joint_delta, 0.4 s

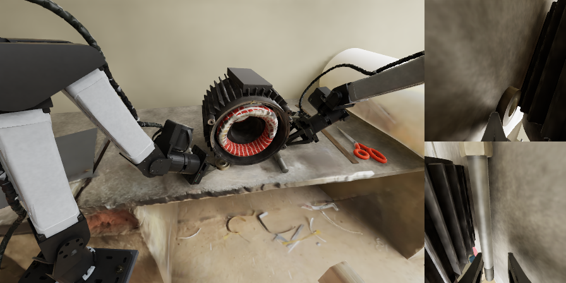R joints 18 137 100 -39 -54 19, 417 -116 18, -13 81 -57, 6 -56 -82, 30. L joints -36 102 29 35 11 -82, 295 145 -2, 50 -61 -61, 40 -46 79, 0. Camera -136 112 417, 80 6 -59, 5 -100 -3

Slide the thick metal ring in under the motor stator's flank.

R500498501504499503499 L496513508510494496500
